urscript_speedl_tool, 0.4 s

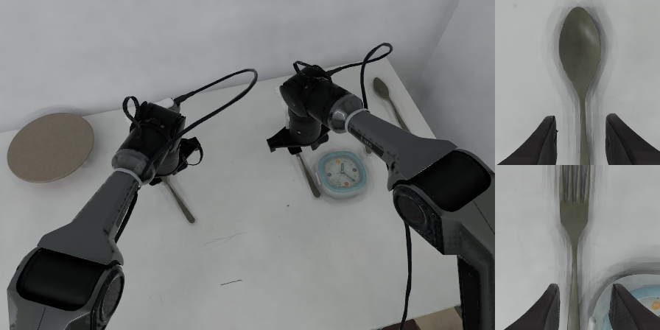R 114 701 475, 11 98 18, 93 -17 32, 28. L -160 701 415, -15 97 21, 83 1 55, 27. Camera 770, 0 85 53, 100 0 0

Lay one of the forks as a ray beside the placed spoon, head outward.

speedl(in_tool([0.000, 0.000, 0.000, 0.00, 0.00, 0.00]), a=5) # right
rq_move(177) # right
speedl(in_tool([-0.001, 0.002, 0.001, 0.00, 0.00, 0.00]), a=5) # left
rq_move(177) # left
